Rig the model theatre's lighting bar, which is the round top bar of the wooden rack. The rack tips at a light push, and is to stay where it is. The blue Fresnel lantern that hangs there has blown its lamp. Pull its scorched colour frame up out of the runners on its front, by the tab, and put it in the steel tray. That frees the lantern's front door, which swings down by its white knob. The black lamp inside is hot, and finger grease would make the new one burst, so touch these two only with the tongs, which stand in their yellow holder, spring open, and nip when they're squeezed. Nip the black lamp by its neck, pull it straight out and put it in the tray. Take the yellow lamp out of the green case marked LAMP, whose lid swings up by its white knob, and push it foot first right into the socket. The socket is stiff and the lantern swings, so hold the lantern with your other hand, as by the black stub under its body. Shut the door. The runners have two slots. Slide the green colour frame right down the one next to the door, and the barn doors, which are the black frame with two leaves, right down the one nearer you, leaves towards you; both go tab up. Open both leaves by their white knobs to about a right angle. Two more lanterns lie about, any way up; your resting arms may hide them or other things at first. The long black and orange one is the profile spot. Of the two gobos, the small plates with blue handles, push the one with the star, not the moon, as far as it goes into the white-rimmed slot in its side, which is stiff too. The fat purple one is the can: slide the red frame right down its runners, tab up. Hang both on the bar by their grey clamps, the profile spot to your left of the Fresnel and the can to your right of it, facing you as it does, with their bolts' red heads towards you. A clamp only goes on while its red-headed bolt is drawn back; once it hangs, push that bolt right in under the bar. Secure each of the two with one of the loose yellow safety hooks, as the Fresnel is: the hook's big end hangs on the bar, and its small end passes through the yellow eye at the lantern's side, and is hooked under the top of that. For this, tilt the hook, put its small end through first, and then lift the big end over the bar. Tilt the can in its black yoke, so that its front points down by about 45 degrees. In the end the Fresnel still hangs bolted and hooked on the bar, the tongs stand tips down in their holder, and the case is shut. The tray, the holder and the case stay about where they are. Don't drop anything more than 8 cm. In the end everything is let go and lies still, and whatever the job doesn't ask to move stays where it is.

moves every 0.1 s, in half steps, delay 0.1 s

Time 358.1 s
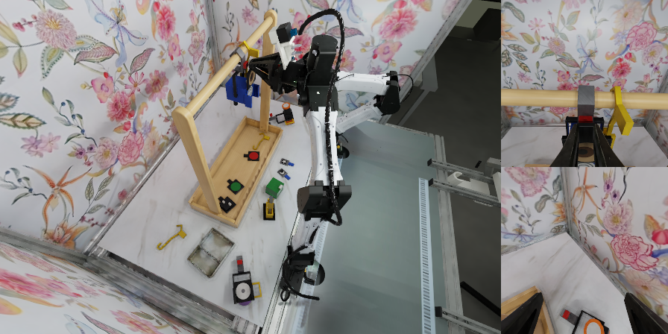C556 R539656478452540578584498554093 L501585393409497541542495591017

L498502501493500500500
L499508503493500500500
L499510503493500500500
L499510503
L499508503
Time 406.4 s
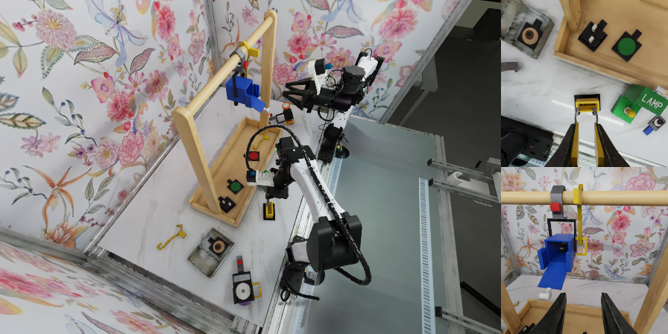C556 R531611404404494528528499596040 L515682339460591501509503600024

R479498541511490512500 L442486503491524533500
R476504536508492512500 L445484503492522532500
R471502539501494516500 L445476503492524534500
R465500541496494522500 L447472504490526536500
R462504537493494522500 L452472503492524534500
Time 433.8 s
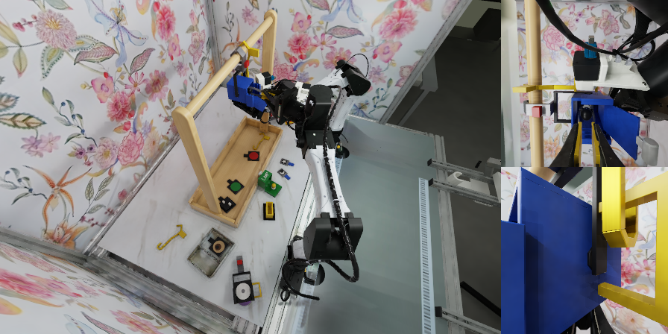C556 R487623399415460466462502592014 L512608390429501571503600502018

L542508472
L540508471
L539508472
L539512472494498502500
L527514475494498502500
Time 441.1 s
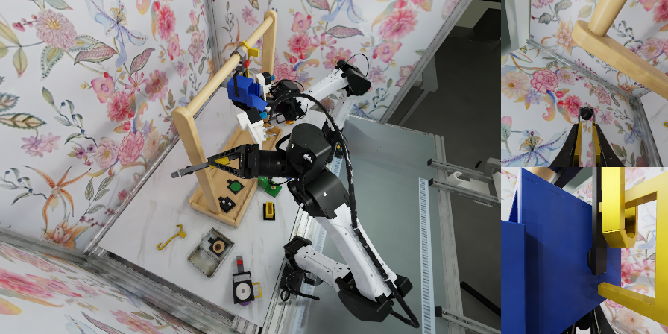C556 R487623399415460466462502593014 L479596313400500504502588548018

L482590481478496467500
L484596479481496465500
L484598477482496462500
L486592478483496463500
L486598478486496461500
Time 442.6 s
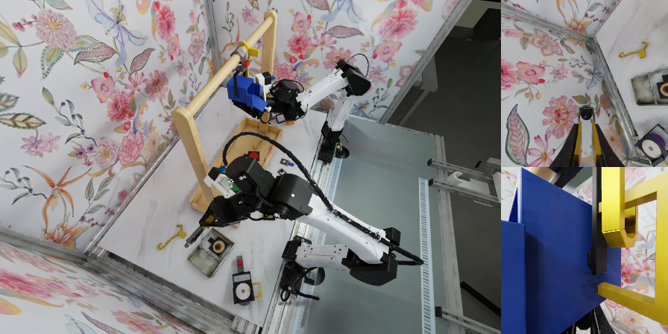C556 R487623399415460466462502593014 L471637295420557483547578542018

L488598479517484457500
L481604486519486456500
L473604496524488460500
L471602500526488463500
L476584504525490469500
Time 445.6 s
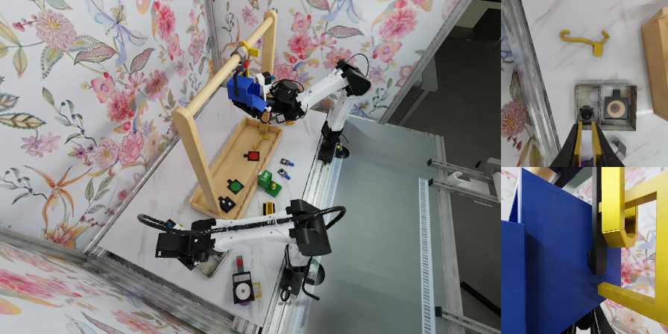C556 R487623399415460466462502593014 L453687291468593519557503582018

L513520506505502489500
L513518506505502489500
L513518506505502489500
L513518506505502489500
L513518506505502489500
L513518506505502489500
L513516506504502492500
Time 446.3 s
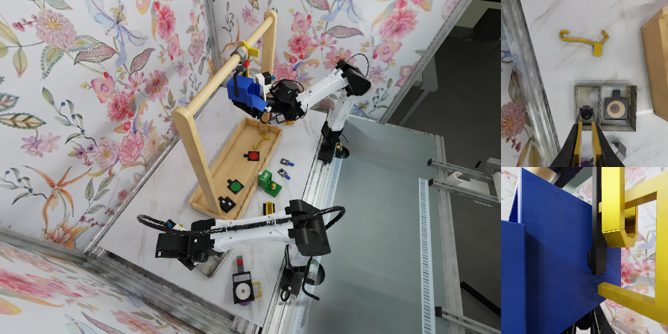C556 R487623399415460466462502593014 L453689291469593519557502582018

L512510504503502493500
L509506503
L507504503
L506502501
L506502501
L506502501
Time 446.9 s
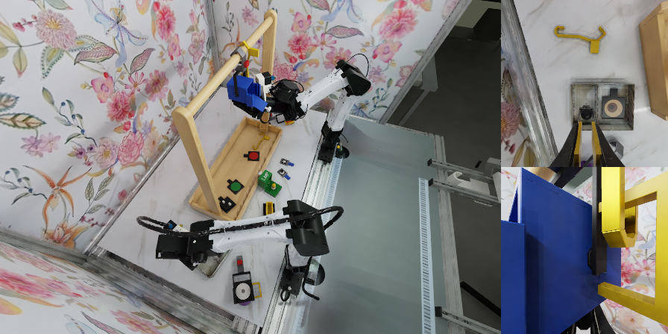C556 R487623399415460466462502593014 L454690292471594520557500582018

L503502501
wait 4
L501514494499498498500
L498528489
L498538489497496499500
L494538492
L491522494
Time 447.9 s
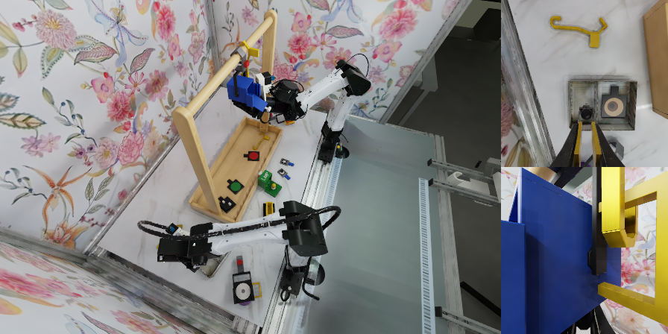C556 R487623399415460466462502593014 L456695291475595520557497582018

L487516494496498505500
L487514494496498505500
L491518494
L494520494
L494520494
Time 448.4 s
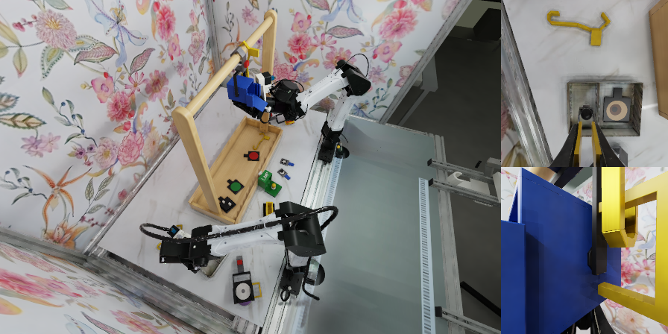C556 R487623399415460466462502593014 L455698291474594520557498582018

L491520494
L491516494
L491508494
L491504494
L494502494
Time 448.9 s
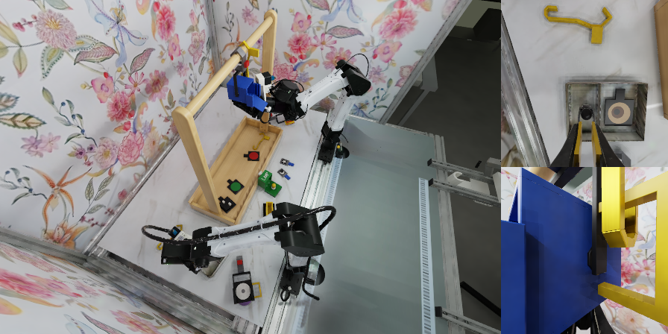C556 R487623399415460466462502593014 L455701291474594520557498582018

L496502493
L497502495
L497502495
L497502495
L497502495
L497502495
L497502495
L497502495
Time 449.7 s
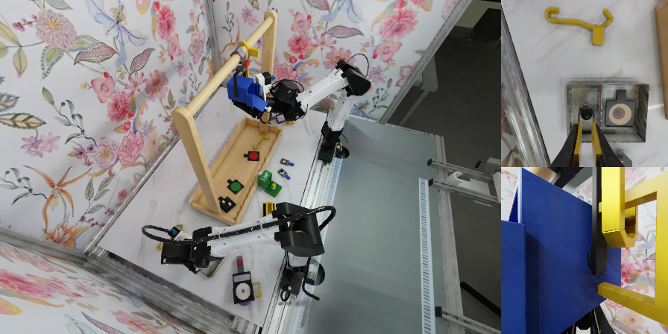C556 R487623399415460466462502593014 L455701291473594520557499582018

L499502496
L499502496
hold
hold
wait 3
L502502499499500498514
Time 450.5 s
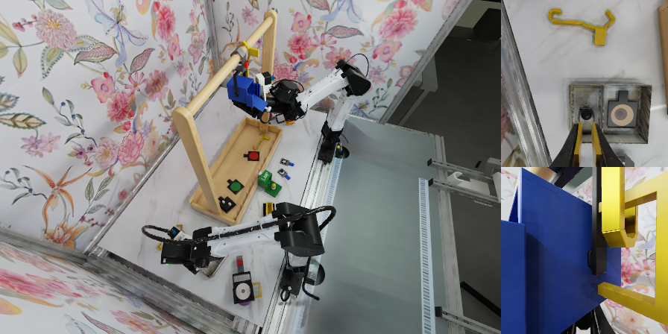C556 R487623399415460466462502593014 L454701290472594519556500583018

hold
L503500501500500500496
L501500502502500499491
hold
hold
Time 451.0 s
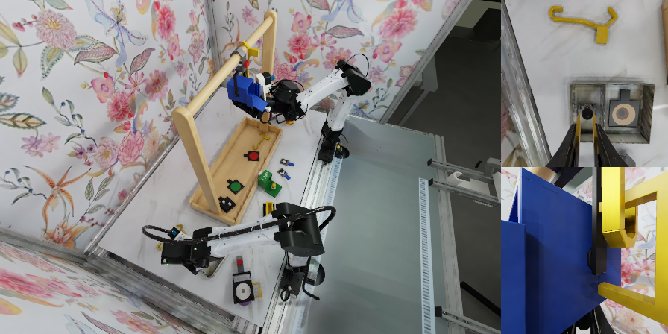C556 R487623399415460466462502593014 L454701290472594518556501583022

hold
hold
hold
hold
hold
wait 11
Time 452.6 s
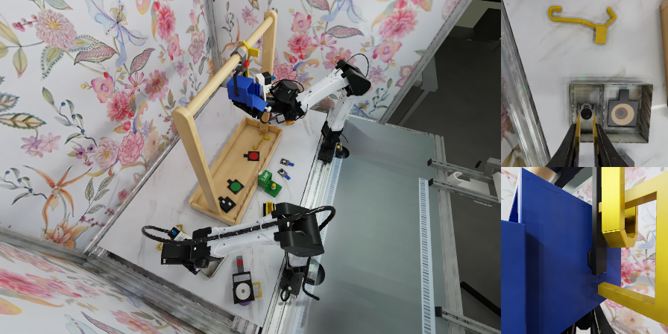C556 R487623399415460466462502593014 L455701290473594519556499583022

hold
L505492497
L512486492
L516480487
L521474484
L522462483
L521452484497502507500
L511432488497504509500
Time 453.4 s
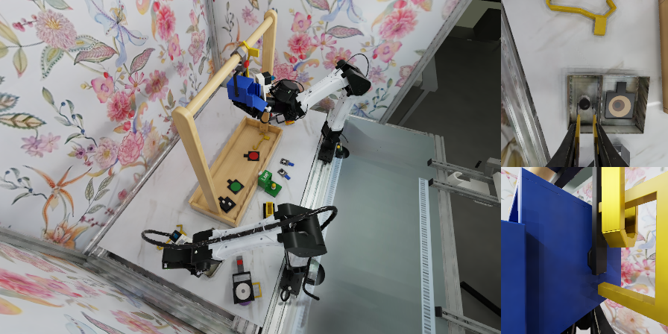C556 R487623399415460466462502593014 L459699288476595520554496584022

L503418491497504509500
L499408496497504509500
L505408497497504507500
L517418501496504505500
L527428504
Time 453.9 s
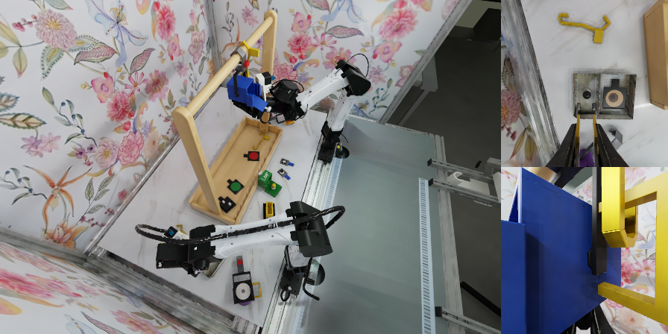C556 R487623399415460466462502593014 L458687287474595519555498584022

L541448514
L550462522
L564476534
L576488545
L579496546
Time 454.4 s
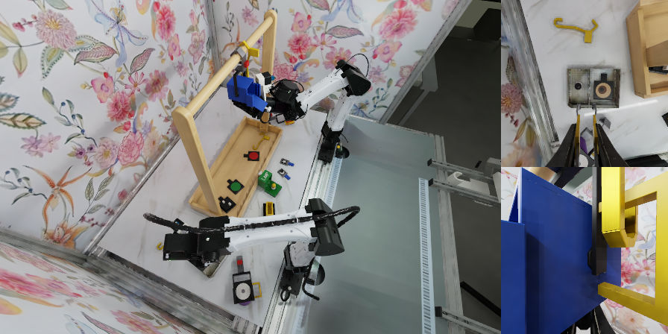C556 R487623399415460466462502593014 L466679291474594520556498583022

L575496544495496503500
L572496543495494503500
L573498545495494503500
L551498526495492503500
L549500527495492503500
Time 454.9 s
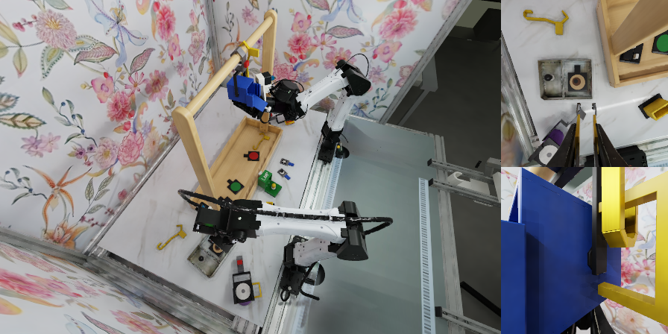C556 R487623399415460466462502593014 L481678302475594521558497581022

L551502533493492504500
L559504542493494504500
L560500544494492506500
L557500542494488506500
L542502527496488505500
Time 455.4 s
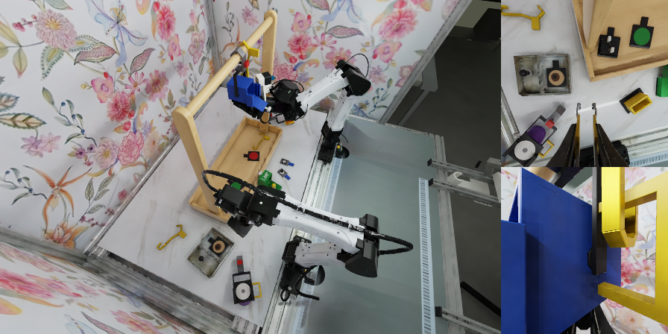C556 R487623399415460466462502593014 L493678313475594522560497580022

L539502529496486505500
L541502535496484508500
L531502528496488508500
L533500531498486508500
L529500533497484509500
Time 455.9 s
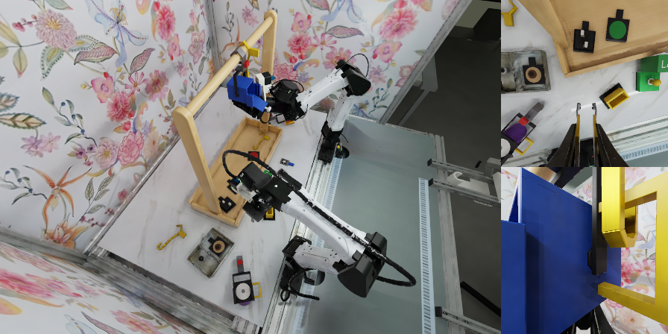C556 R487623399415460466462502593014 L504678323477595521558497581022

L526500531497488509500
L523498538497488509500
L518494545498484511500
L520490552499488513500
L520488559504488514500
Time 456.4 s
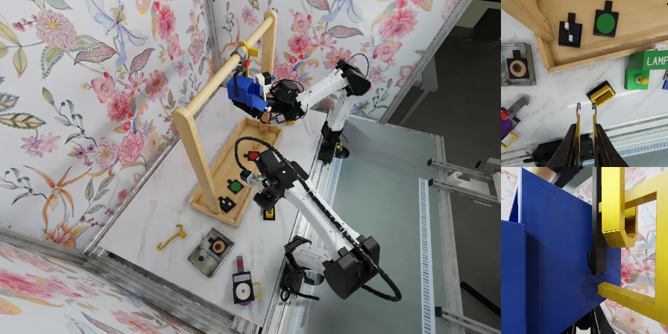C556 R487623399415460466462502593014 L514680334478596517560499580022

L517486561504486514500
L520484573506488516500
L507486558507488514500
L504486557507488514500
L506484563507490514500
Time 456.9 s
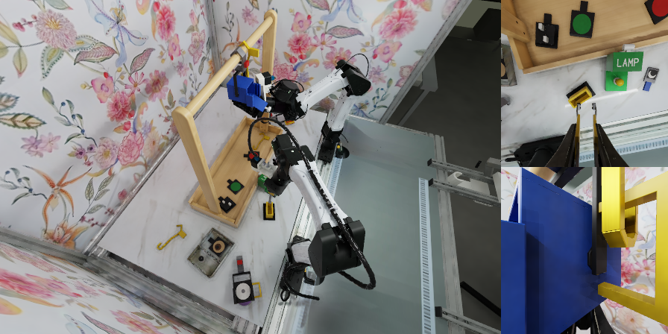C556 R487623399415460466462502593014 L520680345478596516558500582022

L512484579507492514500
L513488578506494513500
L506488566506492513500
L499484556506494513500
L495484539506494513500
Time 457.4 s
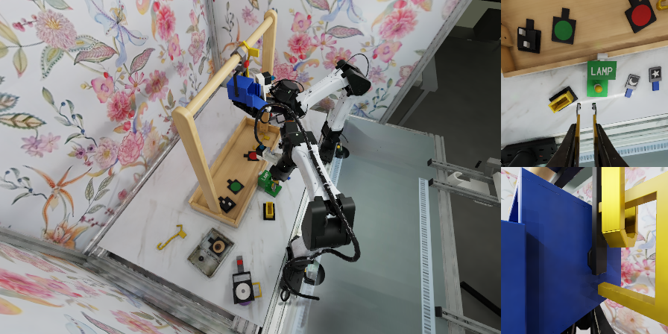C556 R487623399415460466462502593014 L526680360477596515555500583022

L492488532506496513500
L492492524504498514500
L493494526504498514500
L492494524504500514500
L490496521506498513500
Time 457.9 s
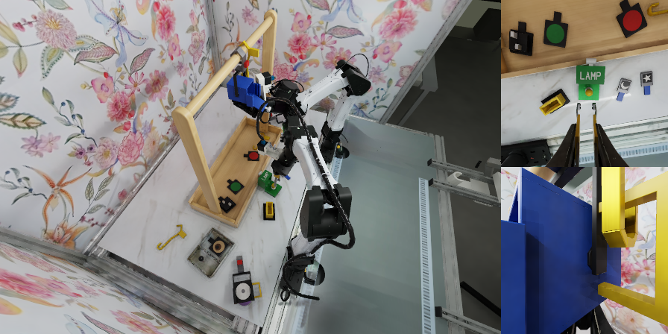C556 R487623399415460466462502593014 L527680364476596515554500584022

L488500515506498513500
L486504512506500513500
L487506509504500514500
L489508505503500512500
L488504503502500513500
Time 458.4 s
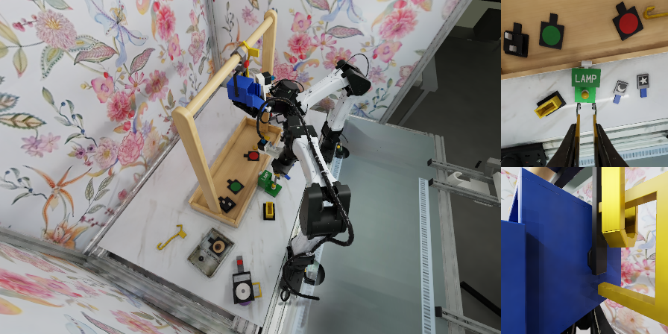C556 R487623399415460466462502593014 L527682366476596516554499584022

L489502502502500513500
L488500501502500513500
L488500501501500512500
L487502499501500512500
L487502499501500512500
L487502499501500512500
L487502499501500512500
L487500499501500512500
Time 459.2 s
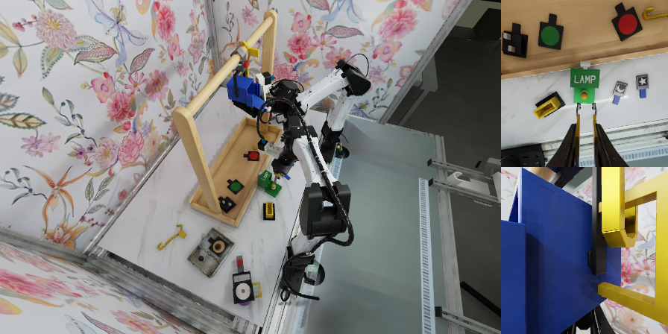C556 R487623399415460466462502593014 L527682366476595517554499584022

L490498499501502512500
L493496500501502509500
L496496501502502506500
L496496501
L496496501
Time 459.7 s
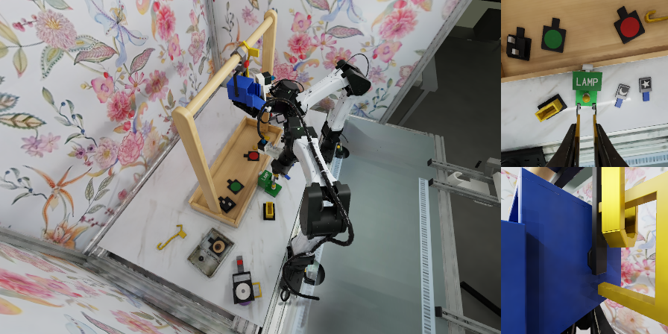C556 R487623399415460466462502593014 L526682366473595517554501584022

L496496501
L497496499
L494496499
L494496499
L496496498
L496496498
L496496498
L494496499
L496496498
L497496499
L497494499
L497494499
L498500501
L497508502501502502500
L497512502500504500500
L497514502
L498510504
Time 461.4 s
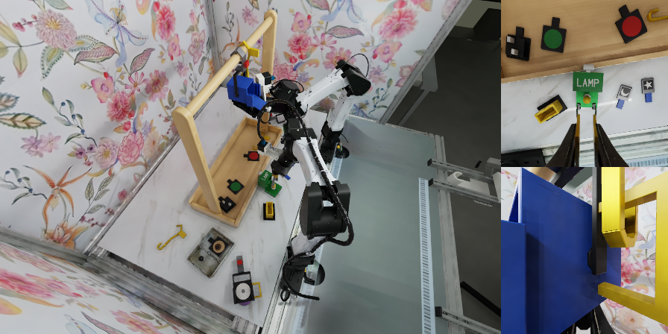C556 R487623399415460466462502593014 L526684366472595516554501584022

L499512506
L499512506501506497500
L499512506
L501514504498506497500
L501516504
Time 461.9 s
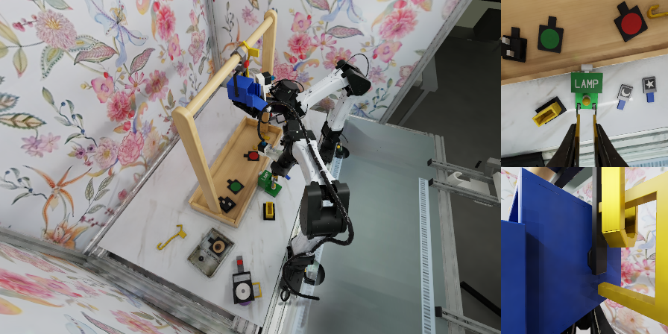C556 R487623399415460466462502593014 L526686367473595517556501583022

L499516503
L498512501
L498506501
L498504501
L498506501
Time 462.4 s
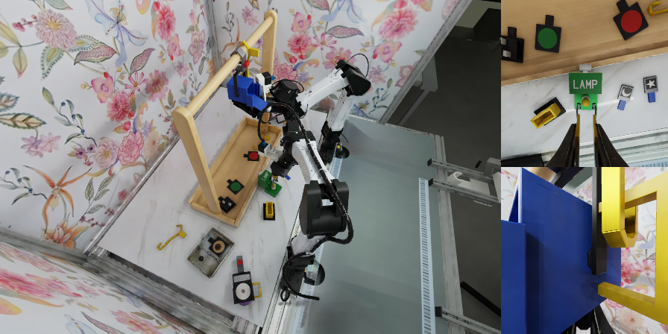C556 R487623399415460466462502593014 L526687367473595517557501582022

L498506501
L498506501
L497506499
L497504499
L499504498
L499504498
L499504498
L500504500
L500504500
L499504498
L497504499
L497504499
L500504500
L500504500
L500504500
L500504500
L500504500
L500504500
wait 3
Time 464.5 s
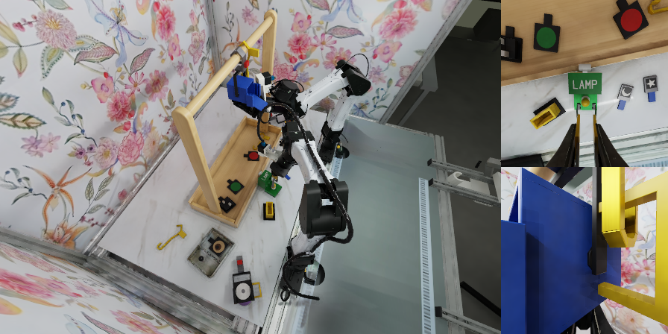C556 R487623399415460466462502593014 L526688367474595517557501582022

hold
L498506501
L497514499
L497520499
L498520501
L501516504
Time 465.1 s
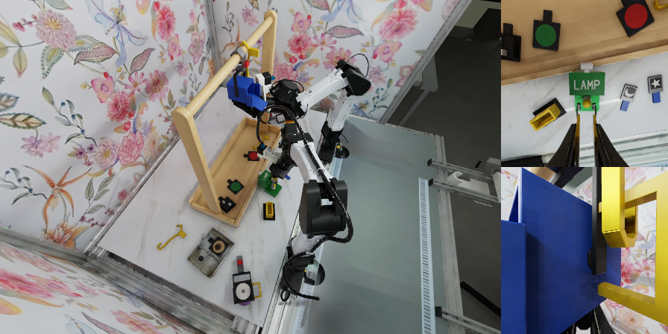C556 R487623399415460466462502593014 L525691366474595516557502582022

L499516506
L499510506
L498512504
L498512504
L499512503
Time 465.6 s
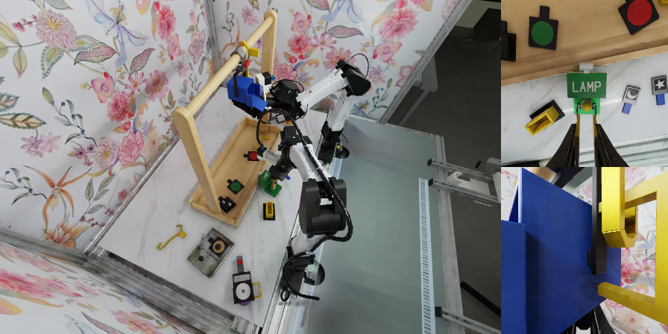C556 R487623399415460466462502593014 L525694366474595516557502582022

L499504503
L501500504
hold
hold
hold
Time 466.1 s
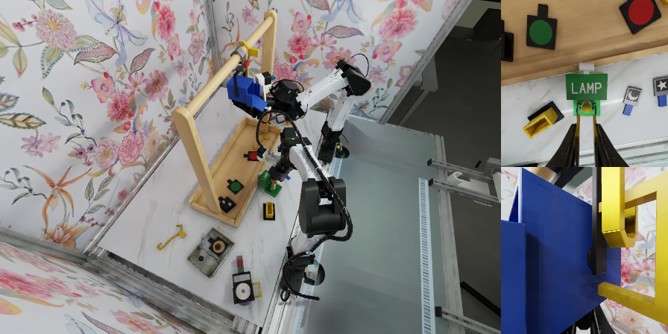C556 R487623399415460466462502593014 L525695367474595516557501582022

hold
L500498500502498499491
L500498500502498499491
L500498500500500500494
L500498500500498500495
L500500500500498500495
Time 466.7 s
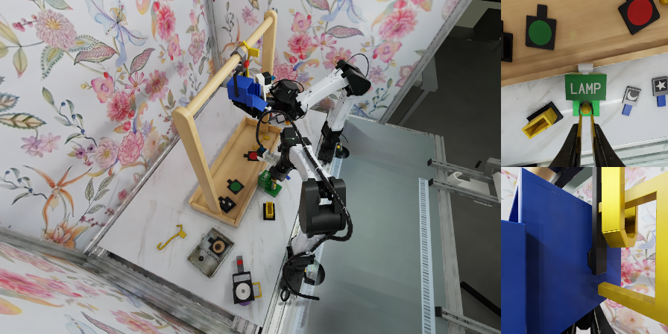C556 R487623399415460466462502593014 L525695367474595517557501582018

L500498500500498500495
L500498500500500500505
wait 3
L500490500
L499480498
L499470498
L498460501
L498456501
L500456500
L501448497
L501440497
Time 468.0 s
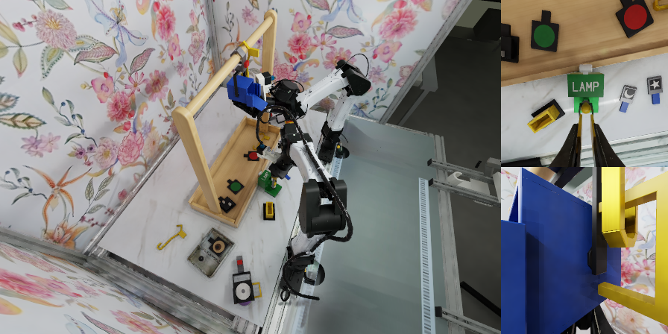C556 R487623399415460466462502593014 L525689367474595516557501582018

L501428497
L499422496
L498412489501500502500
L497408481
L490408463503500508500
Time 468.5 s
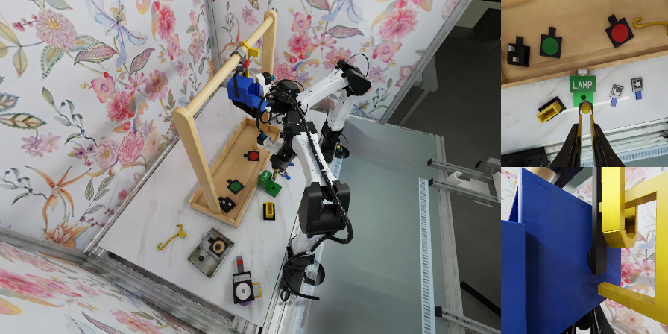C556 R487623399415460466462502593014 L525676369474595520557499582018

L484408451508500512500
L479400430514504522500
L473378420524508529500
L477374422531514535500
L481386428528520539500
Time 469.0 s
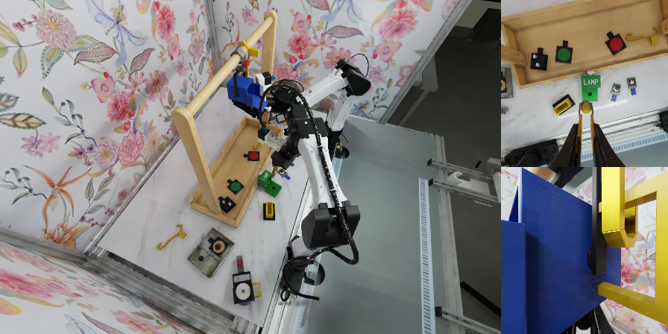C556 R487623399415460466462502593014 L523656358467589531560494580018

L491410446522528540500
L498430461517532539500
L506442479514536539500
L509442492515538540500
L512442504518540541500
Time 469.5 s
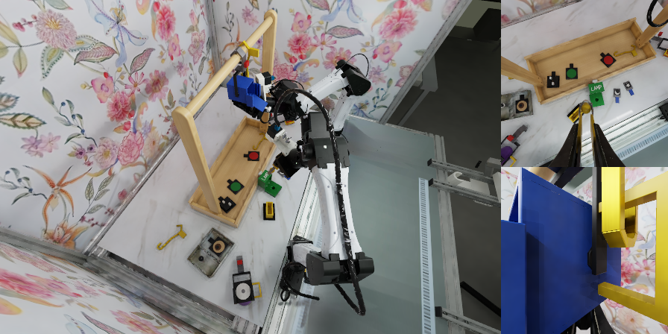C556 R487623399415460466462502593014 L523644349459578547574498567018

L516444509518540541500
L516444516518540541500
L519444521518540541500
L522444526518538541500
L526446528518538541500
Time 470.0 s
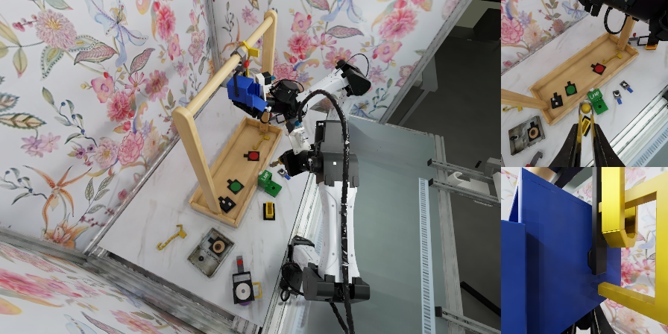C556 R487623399415460466462502593014 L528638350459565564589515542018

L528444532518538541500
L528444532518536541500
L531442535519534543500
L533444535519534543500
L535442534521532542500
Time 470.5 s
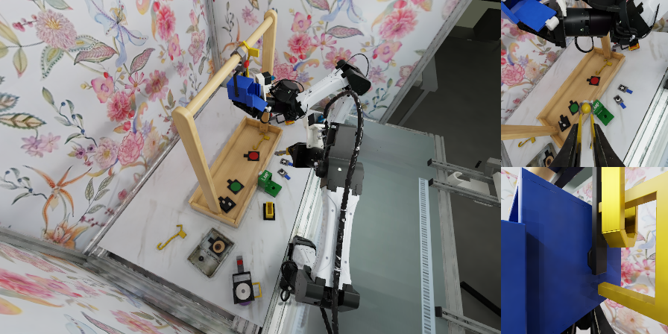C556 R487623399415460466462502593014 L535634356464554576592536518018

L535440534521532542500
L537438533522530543500
L538436535523528545500
L538436535523526545500
L538436535523524545500
